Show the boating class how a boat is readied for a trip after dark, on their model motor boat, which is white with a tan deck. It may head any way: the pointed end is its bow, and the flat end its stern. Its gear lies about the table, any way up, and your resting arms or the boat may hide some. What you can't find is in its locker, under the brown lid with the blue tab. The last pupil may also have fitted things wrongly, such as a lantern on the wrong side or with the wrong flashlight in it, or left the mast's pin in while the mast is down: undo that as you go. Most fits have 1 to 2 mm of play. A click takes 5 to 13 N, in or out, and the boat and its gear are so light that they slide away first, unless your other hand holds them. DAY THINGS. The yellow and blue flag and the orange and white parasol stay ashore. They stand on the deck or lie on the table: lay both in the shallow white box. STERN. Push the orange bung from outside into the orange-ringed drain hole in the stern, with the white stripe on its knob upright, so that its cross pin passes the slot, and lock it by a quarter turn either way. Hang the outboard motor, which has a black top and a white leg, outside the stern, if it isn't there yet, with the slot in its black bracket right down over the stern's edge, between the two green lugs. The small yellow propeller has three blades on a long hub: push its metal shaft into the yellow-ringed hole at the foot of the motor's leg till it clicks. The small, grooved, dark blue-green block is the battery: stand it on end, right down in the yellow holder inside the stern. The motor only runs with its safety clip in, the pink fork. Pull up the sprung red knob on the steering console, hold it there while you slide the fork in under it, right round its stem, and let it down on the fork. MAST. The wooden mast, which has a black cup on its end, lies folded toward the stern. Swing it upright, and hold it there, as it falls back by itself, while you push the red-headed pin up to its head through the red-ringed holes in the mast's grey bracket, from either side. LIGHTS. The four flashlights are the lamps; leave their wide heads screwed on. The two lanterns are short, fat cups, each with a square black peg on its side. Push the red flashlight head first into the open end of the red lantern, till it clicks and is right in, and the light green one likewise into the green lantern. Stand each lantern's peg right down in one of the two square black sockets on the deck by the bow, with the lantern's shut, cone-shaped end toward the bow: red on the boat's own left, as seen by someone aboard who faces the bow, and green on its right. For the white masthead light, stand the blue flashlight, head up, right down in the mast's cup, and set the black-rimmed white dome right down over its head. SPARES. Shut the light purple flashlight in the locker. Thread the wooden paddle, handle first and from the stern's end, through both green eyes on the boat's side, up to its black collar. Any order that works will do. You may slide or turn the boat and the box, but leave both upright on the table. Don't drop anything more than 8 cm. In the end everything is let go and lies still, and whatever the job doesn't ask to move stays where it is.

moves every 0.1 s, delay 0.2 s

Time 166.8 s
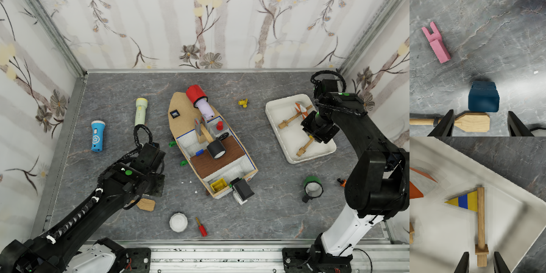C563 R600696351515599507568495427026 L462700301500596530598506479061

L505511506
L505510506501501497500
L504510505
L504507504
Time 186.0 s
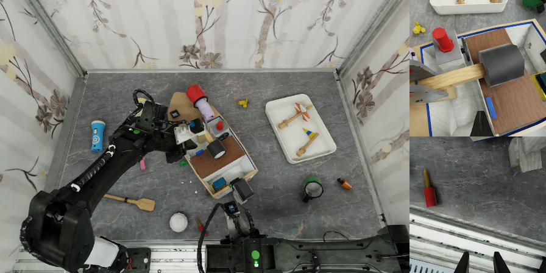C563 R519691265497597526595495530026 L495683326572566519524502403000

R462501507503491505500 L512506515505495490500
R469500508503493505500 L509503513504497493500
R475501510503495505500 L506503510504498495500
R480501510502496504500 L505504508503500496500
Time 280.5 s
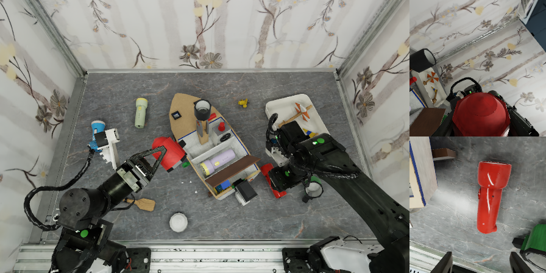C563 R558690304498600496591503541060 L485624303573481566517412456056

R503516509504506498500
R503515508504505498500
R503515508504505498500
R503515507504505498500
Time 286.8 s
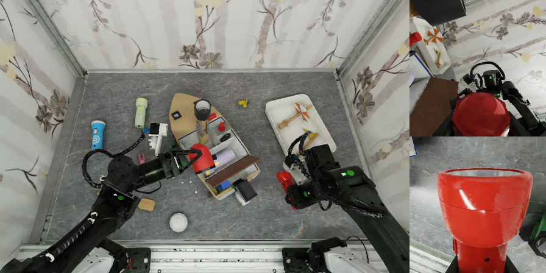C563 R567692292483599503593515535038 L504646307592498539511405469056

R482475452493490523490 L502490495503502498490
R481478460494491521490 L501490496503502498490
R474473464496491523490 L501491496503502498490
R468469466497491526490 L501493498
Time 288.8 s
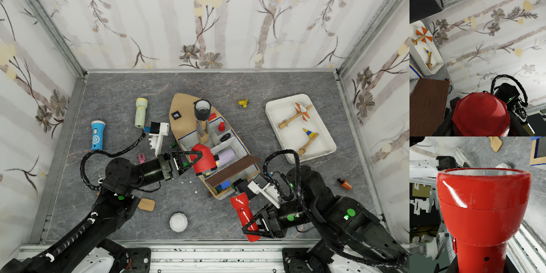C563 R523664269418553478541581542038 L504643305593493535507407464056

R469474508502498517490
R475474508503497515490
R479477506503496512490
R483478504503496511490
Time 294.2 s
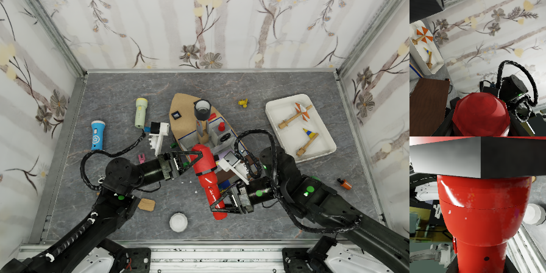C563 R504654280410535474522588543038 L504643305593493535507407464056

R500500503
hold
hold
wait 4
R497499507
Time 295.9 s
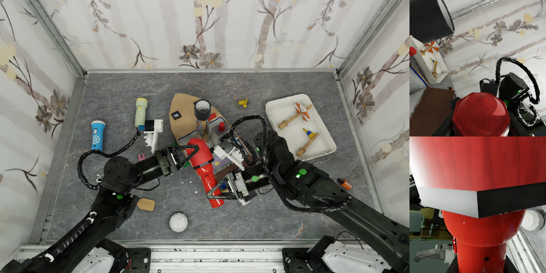C563 R502652287411534470521589540038 L502642310589493544510407465056

R491491519506504502490 L511502482499511501490
R490491521506504502490 L511503482499511501490
R490491521507504502490 L512503480499512501490
R491492519508504502490 L513503479499513501490
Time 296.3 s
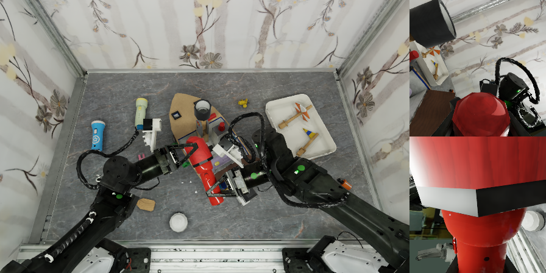C563 R501652288411534469521590539038 L501642311588493546511407465056

R491492517508504502490 L514503478499513501490
R491493517509504503490 L515503477499514501490
R491493517509504503490 L515503477499514501490
R491493517509504503490 L515503477499514501490
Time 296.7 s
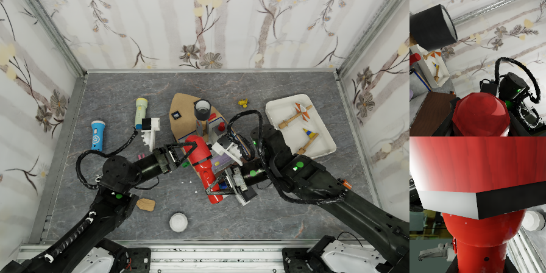C563 R501652289412534468522590538038 L501642312588493547511407465056

R491493516509504503490 L515504477499514501490
R492493516509505503490 L515504476499514501490
R492493516509505503490 L515504476499514501490
R491493516509505503490 L515504476499514501490
R491493516509505503490 L515504476499514501490
R492493516509505503490 L515504476499514501490
R492493516509505503490 L515504476499514501490
R491493516509505503490 L515504476499514501490
R493495518510501502490 L515504476499514501490
R494498519510498501490 L515504476499514501490
R494498519510499501490 L515504476499514501490
R495500517511497501490 L516504474499516501490
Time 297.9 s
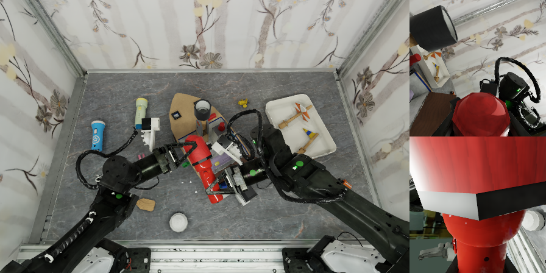C563 R501651290412535467521590538038 L501642312587493548511407465056

R496503517512496500490 L517504472499517501490
R496502516511497500490 L517504472498517501490
R495502515511499501490 L518504472498517501490
R494502513510500502490 L518504471498518501490
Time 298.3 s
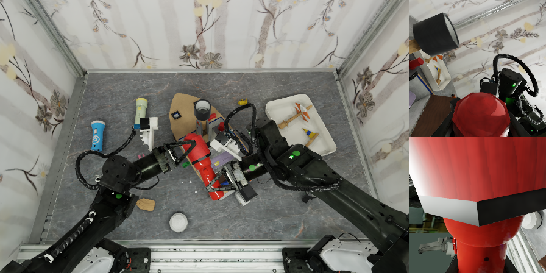C563 R502652291414536463520589540038 L500642313586492550513407464056

R494501513509501502490 L518504471498518501490
R494501513509502501490 L518504471498518501490
R493501513508502501490 L518504471497518501490
R493501513508502501490 L518504471497518501490
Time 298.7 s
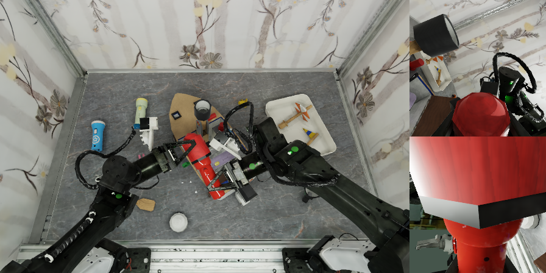C563 R502652291415537462519588543038 L500642313586492550513408464056

R493501513508503501490 L518504471497518501490
R493501513508503501490 L518504471498518501490
R493501513508503501490 L518504471498518501490
R493501513508503501490 L518504471498518501490
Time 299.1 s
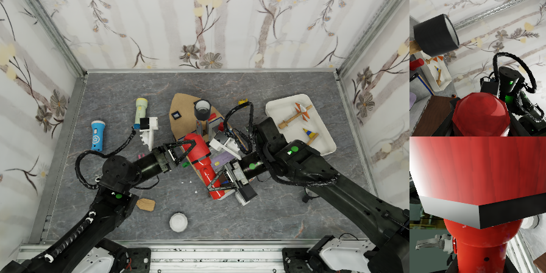C563 R502652291415537462519588543038 L500642313586492550513408464056

R493501513508503501490 L518504471497518501490
R493501513508502501490 L518504471498518501490
R493500513507502501490 L518504471498518501490
R493501516508501501490 L518504471498518501490
R492501519509500501490 L518504471497518501490
R492501520510500501490 L518504471497518501490
R492501519510501501490 L518504471498518500490
R492501518510502502490 L519503470498519500490
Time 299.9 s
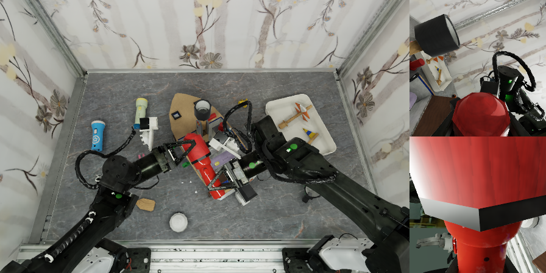C563 R502652292416537460519588543038 L500642314586493551513408464056

R492501517510502502490 L519503470498519500490
R491501517510502502490 L519503470498519500490
R491501517510503502490 L519503470498519500490
R491501517510503502490 L519503469498519500490
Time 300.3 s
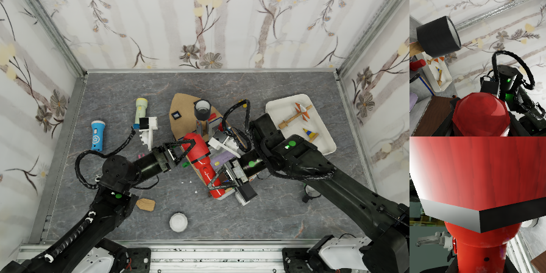C563 R502652292417537459519588543038 L500642314586493551513407464056

R491501517510503502490 L519503469498519500490
R491501517510503502490 L519503470498519500490
R491501517510503502490 L519503470498519500490
R491501517510503502490 L519503470498519500490
R491501517510503502490 L519503469498519500490
R491501517510503502490 L519503470498519500490
R491501517510503502490 L519503470498519500490
R491501519510503502490 L519503469498519500490
R490501520510502502490 L519503470498519500490
R490501520510502502490 L519503470498519500490
R490501519510503502490 L519503469498519500490
R491501518510503502490 L520503469498519500490
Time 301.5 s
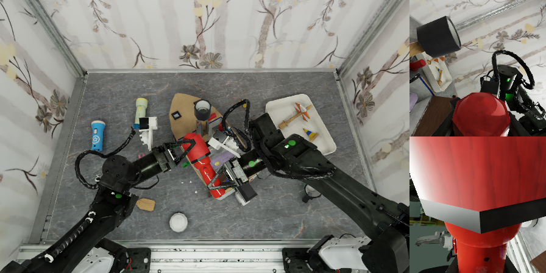C563 R502652292417538459518588543038 L500642314586493551513407465056

R491501518510503502490 L521503468498519500490
R491501518510503502490 L520503468498519500490
R491501518510503502490 L520503469498519500490
R491501518510503502490 L520503469498519500490
R491501518510503502490 L520503468498519500490
R491501518510503502490 L520503469498519500490
R491501518510503502490 L520503469498519500490
R491501518510503502490 L520503469498519500490
R491501518509503502490 L520503469498519500490
R491501518510503502490 L520503469498519500490
R490501519510503502490 L520503469498519500490
R490501520509503502490 L520503469498519500490
R490501520509503502490 L520503468498519500490
R490501519510503502490 L521503468498519500490
R490501519510503502490 L521503468498520500490
R490501519510503502490 L521503468498520500490
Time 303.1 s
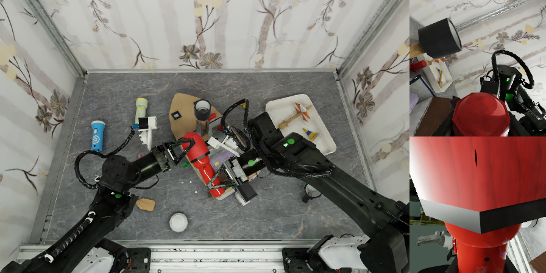C563 R502652292417538459518588544038 L500642314585493552514407465056

R490501519510503502490 L521503468498520500490
R490501519509503502490 L521503468498520500490
R490501519510503502490 L521503468498520500490
R490501519510503502490 L521503468498520500490
R490501519510503502490 L521503468498520500490
R490500519510503502490 L521503468498520500490
R490501519510503502490 L521503468498520500490
R490501519510503502490 L521503468498520500490
R490500519510503502490 L521503468498520500490
R500500500500500500490 L521503468498520500490
L521503468498520500490
L521503468498520500490
R498500502 L519502469498519500490
R498500503 L518502470498518500490
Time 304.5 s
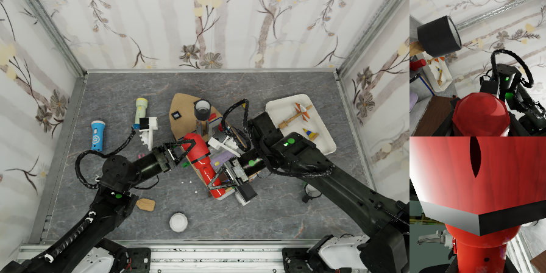C563 R502652292417537457518589542038 L500642314586493551513407465056

R497500504 L518502471499518500490
R497500504 L518501471499518500490
R497500504503501501490 L518501471499518500490
R499504492504504501490 L518501471499518500490
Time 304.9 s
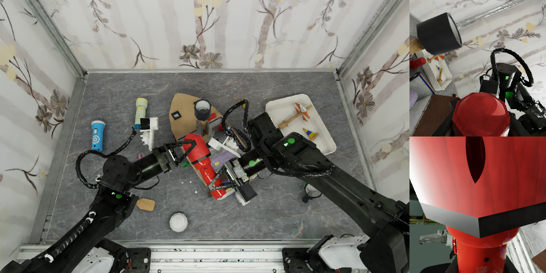C563 R502652292418537457518589542038 L500643313586493550513407465056

R501507480505506502490 L518501471499518500490
R501507482505506502490 L517501472499517500490
R500508483504508501490 L510500480499513500490
R498509486503508501490 L503500490499506499490
R499511484503509501490 L501500494500504500490
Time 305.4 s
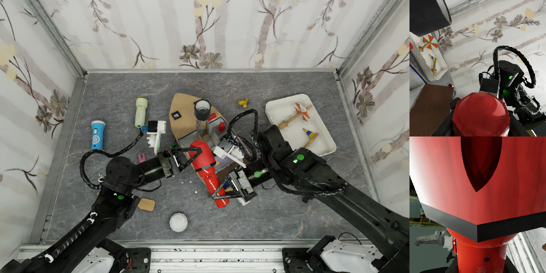C563 R505653286415537461518588544038 L504643307591494540510407465056

R499509490501507500490
R499510492499507499490 L496499506501496499490
R500510492498507499490 L495500510501494499490
R501512490498507499490 L495500510501494499490
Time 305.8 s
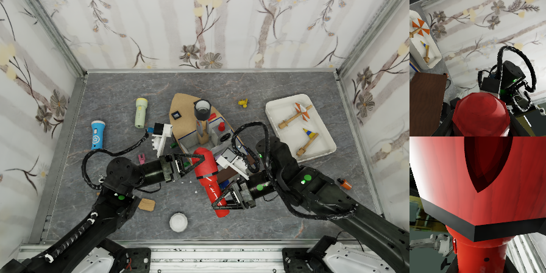C563 R505654281412535467517586548038 L505643302595494531506407465056

R503512488497506498490 L495501510500494500490
R503512490496505497490 L496503508499495500490
R502510490497505498490 L497505507499496501490
R502508490498504499490 L498505506499496501490
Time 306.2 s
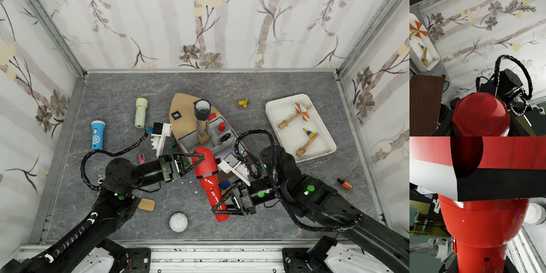C563 R505655278411535471519586547038 L505642302595493531505407463056

R502506491499503500490 L498505504498497501490
R502505494 L499505503
R501504496 L499504501
R501505496 L500504500
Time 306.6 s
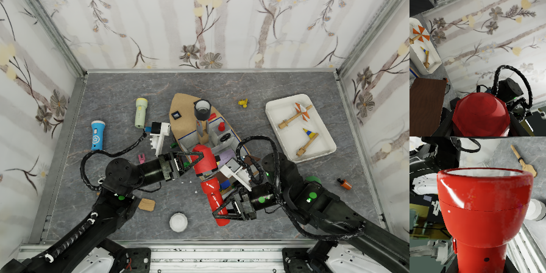C563 R505656276411536473521586546038 L505642304594492534506407464056

R501505496 L500504500
R501505495 L500502500
R501504496
R500501498
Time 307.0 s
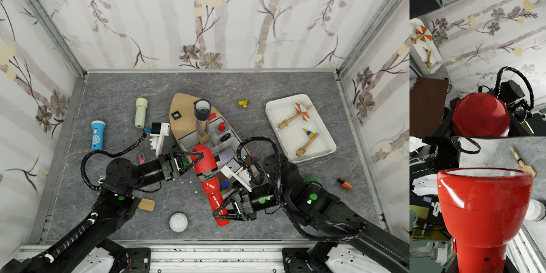C563 R506657276410536474521586546038 L505643304593493535507407465056

hold
R500497503
R500495506499500500490
R500494508
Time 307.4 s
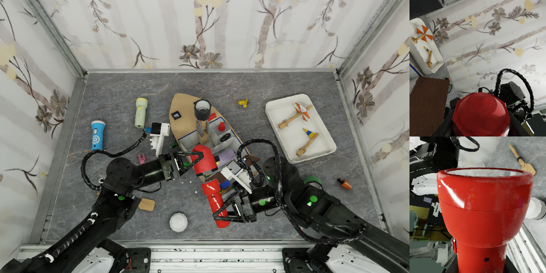C563 R506657276410536474521587545038 L505643304593494535507407465056

R498493509
R497492510
R498493507
R499495503
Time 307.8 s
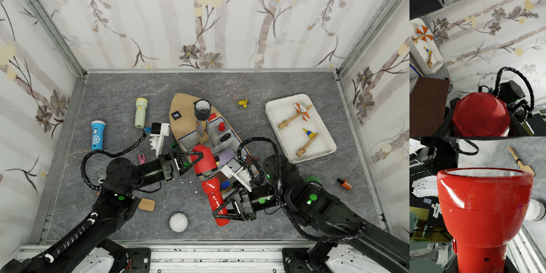C563 R505657277410535475522587544038 L505643304593494535507407465056

R500496501
R500496501
R500496501
R500496501
R500497501
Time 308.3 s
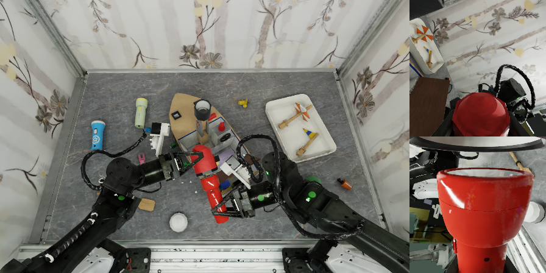C563 R505656278410535475522587544038 L505643304593494535507407465056

hold
hold
hold
hold
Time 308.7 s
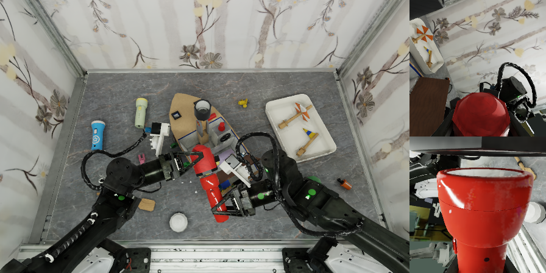C563 R505655278410535473521587544038 L505643304593494535507407465056

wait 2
R500499502
R501499504500502500490
R500498505
R499498505
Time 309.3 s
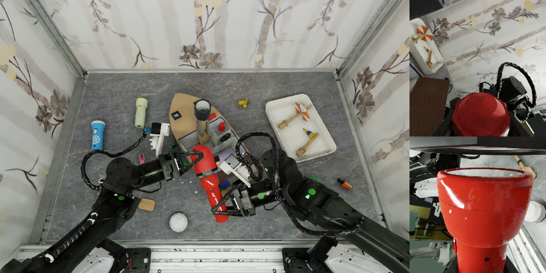C563 R505655279410535473521587544038 L505643304593494535507407465056

R498498506
R498498506
R498499506500502500490
R498498505
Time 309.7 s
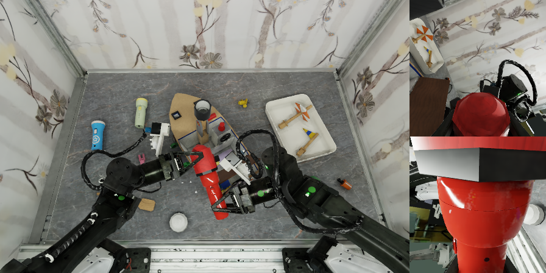C563 R505655281410535475522587544038 L505643304593494535507407465056

R498498504
R498499504
R499499504
R499500503
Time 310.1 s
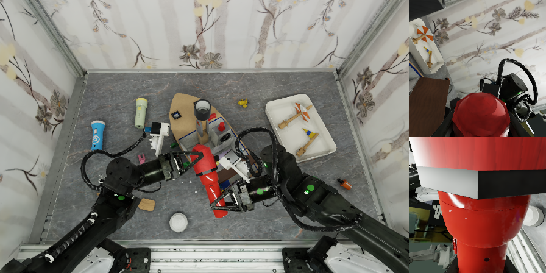C563 R504654281410535475522587544038 L505643305593494535507407465056

R499500503
R499500503
R499500503
R499500503
R499500503
R500500503
R500500502
hold
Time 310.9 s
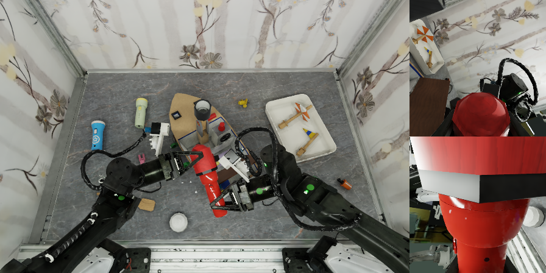C563 R504654282410535475522587544038 L505643305593494536507407465056

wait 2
R497499508
R494498514500500501490
R492495519
R493494521 L501500497
R496494515 L503499494501504500490
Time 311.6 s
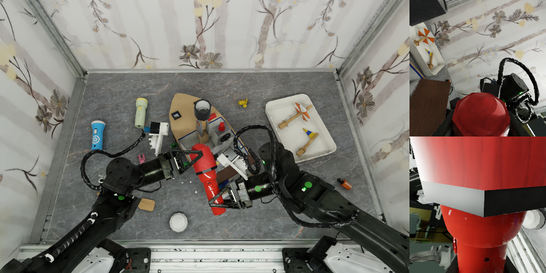C563 R502653284410534474521588542038 L504643307592494539508406466056

R496494515503501500490 L505500491501506501490
R495493517504502500490 L507501489500507501490
R494492519504502500490 L507502488500507501490
R495494517504503500490 L508504486500508501490
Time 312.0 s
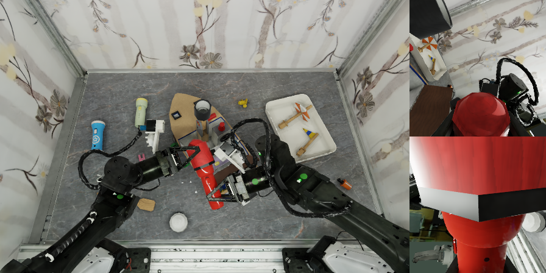C563 R502652286410533472520589541038 L503642309590493542509407465056

R494494517505503501490 L509505484499509501490
R494494519506503501490 L510505483499510501490
R493493521506503501490 L510505483499510501490
R492492522507503501490 L511505482499510501490
